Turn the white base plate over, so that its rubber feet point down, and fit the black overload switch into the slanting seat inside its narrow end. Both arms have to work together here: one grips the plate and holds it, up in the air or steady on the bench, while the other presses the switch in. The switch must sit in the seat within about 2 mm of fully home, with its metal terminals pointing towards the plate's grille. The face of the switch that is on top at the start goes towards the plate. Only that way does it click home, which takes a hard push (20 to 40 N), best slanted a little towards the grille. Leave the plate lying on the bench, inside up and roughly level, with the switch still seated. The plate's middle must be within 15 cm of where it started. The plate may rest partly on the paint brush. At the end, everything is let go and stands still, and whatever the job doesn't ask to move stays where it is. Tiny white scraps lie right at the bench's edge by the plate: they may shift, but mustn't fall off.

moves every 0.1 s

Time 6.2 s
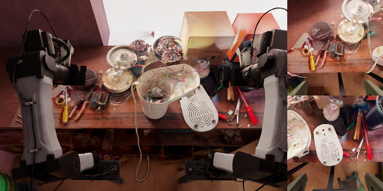C560 R579636339499590544600501499092 L431633344500587549600501498092

R503513505495509506460 L521506497502501498460
R506525510491517512460 L542512494503503497460
R508540516486528519460 L564517488505504493460
R510546520484535523477 L573516484508503491473
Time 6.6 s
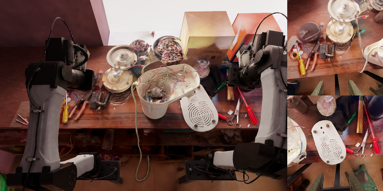C560 R581645341496594534598511482036 L447638342509585552599497488035

R510547522484540524490 L575518480508502488485
R509547522484543523500 L573521478507501486500
R509547523484544522500 L571522475505500483500
R510548523484546522500 L569522473504500482500
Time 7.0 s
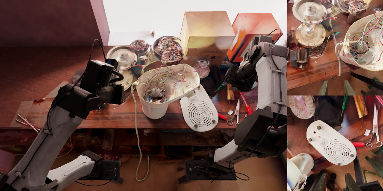C560 R585662349486597519578523441031 L475645334528577557595484475027

R511549524484547521500 L567521469503500480500
R511551524484547520500 L566521467501500479500
R511552524484548518500 L563521462499499477500
R512553524484549518500 L561521460497498476500
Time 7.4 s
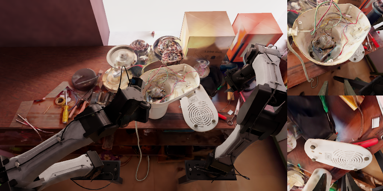C560 R589680357476596511538520410031 L501652321551566555586463464027

R506554520487541515500 L557520455494498475500
R500555517489533512500 L554519453492497475500
R492544510493521508500 L542517460491496479500
R489536506495513505500 L530518468491495485500
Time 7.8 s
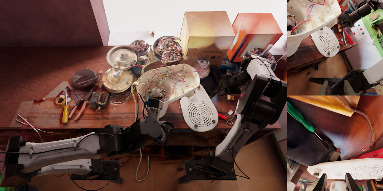C560 R591697362470595511507514401031 L521657304570553548571439464027

R491519502497507503500 L513512485494494491500
R492509502499504503500 L503506495496495496500
R495503502500502502500 L497503502498495498500
R496502502 L498502501
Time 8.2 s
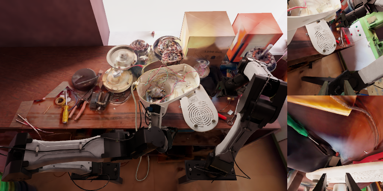C560 R590701362469595511503512401031 L523659302571551548568434469027

R496501502 L498502500
R496501502 L499502500
R497501502
R497501502
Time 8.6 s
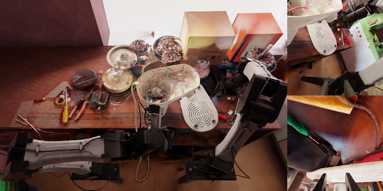C560 R589701362469594511502512401031 L523660302571551549569433471027

hold
hold
hold
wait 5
R500507501
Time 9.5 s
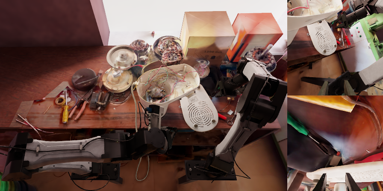C560 R589701363468594511502513401031 L523660302570551549569433471027

R499514502
R497520500
R496520498
R497514498
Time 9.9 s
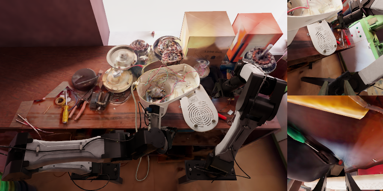C560 R588707364468594512503513401031 L523660302570551549569433471027

R498511498
R498509499
R497510499
R496510499
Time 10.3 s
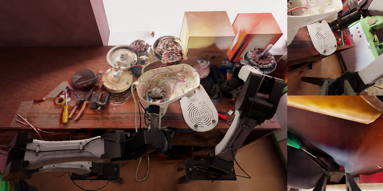C560 R588710364469594512502513401031 L523660302570551549569433471027

R497508498
R497507498
R498507500
R498505500
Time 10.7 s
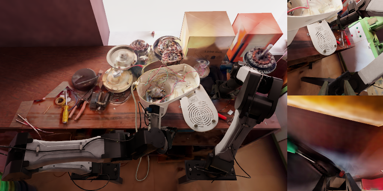C560 R587712365469594512502513401031 L523660302570551549569433471027

R498503499
R499501498
R499501498
R499501498
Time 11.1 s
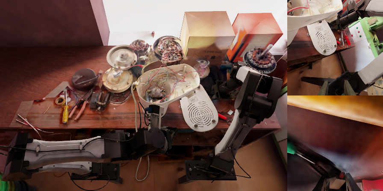C560 R587712365469594512502513401031 L523660302570551549569433471027

R499501498
R499501498
R500501498
R500501498
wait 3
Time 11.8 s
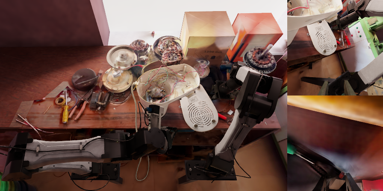C560 R587712365469594512502513401031 L523660302570551549569433471027

hold
R499501499499501501469
R499500499500501501469
R499500500500501501492
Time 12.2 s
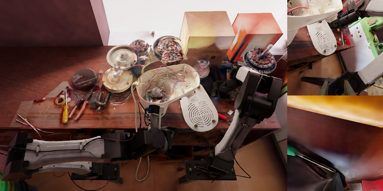C560 R587713365469594511502513401000 L523660302570551549569433471027

hold
hold
hold
hold
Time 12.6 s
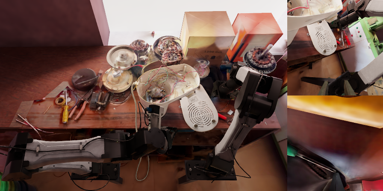C560 R587713365469594511502513401000 L523660302570551549569434471027

hold
hold
hold
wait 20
R501498496
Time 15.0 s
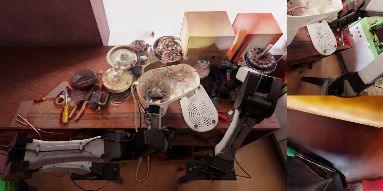C560 R587713365469594512501513401000 L523660302571551549569433471027

R503496492
R506496486
R507495483
R507494484
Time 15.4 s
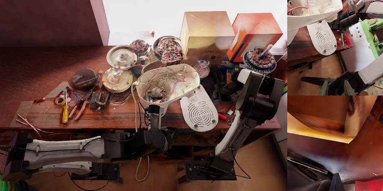C560 R588713361468594511500512401000 L523660302571551549569434471027

R507493489
R507493491
R507492493502498498500
R507490494503498498500
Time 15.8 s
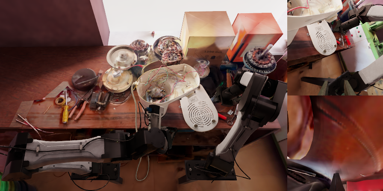C560 R588714357466593510498510400000 L523660302571551549569433471027

R509489495504497497500
R510489495504497496500
R512489498504497495500
R512489500504497494500
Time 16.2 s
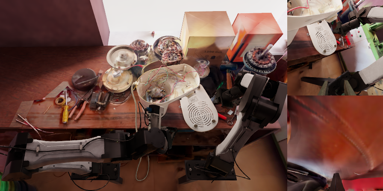C560 R587714354463592510498510400000 L523660302571551549569433471027

R513489502504497493500
R513489503504497493500
R513489503504497493500
R513489503504497493500
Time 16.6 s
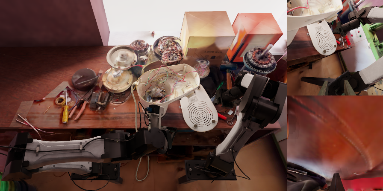C560 R588714354463593510499510401000 L523660302571551549569433471027

R512489504504498494500
R509491504503499495500
R506495504502499497500
R503497503
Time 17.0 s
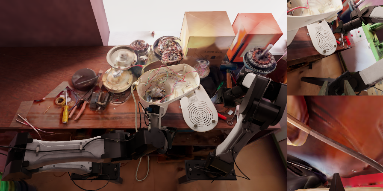C560 R590712354467594511502512401000 L523660302571551549569433471027

R502498503
R501498504
R501498504
R501498503
R501498503
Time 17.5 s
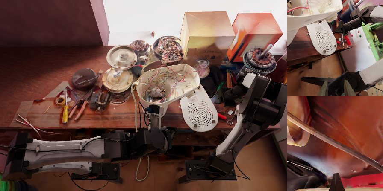C560 R590712354468594511502513401000 L523660302571551549569433471027

R501498502
R500499502
hold
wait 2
R501491499500500500526
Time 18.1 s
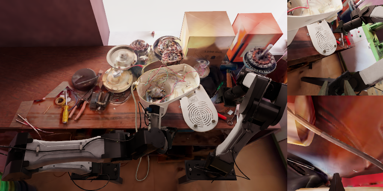C560 R590711355468594511502513401006 L523660302571551549569433471027

R503483497499500500526
R506477494500502502515
R508476494501504503500
R506483487498509508500
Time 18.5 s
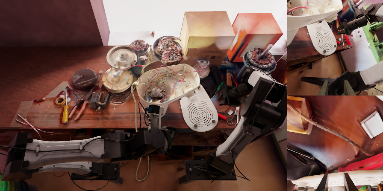C560 R592704352466594510498510401026 L523660302571551549569433471027

R502489483496514513500
R499492478494519518500
R497492475493523521500
R493492471491527525500
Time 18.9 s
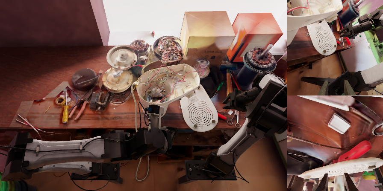C560 R595701344454588513477502403026 L523660302571551549569433471027

R490494469489529529500
R488496470487531532500
R487498474487532534500
R486504478487533538500
